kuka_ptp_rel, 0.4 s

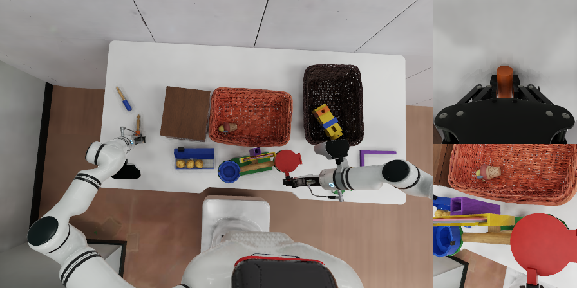R joints 83 56 -22 104 1 23 -30, 228 -119 156, -12 49 -86, 20 -84 -50, 16. L joints -26 -73 -43 -64 -69 44 -20, 362 433 16, 25 7 -97, -3 100 7, 18. Camera 275 115 955, 8 1 -100, 5 -100 -1

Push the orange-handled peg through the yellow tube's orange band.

R: GRIP(0.0)
L: PTP_REL {A1 0.07, A2 3.45, A3 -0.66, A4 -4.68, A5 -0.53, A6 2.13, A7 -2.00}
L: GRIP(0.0)
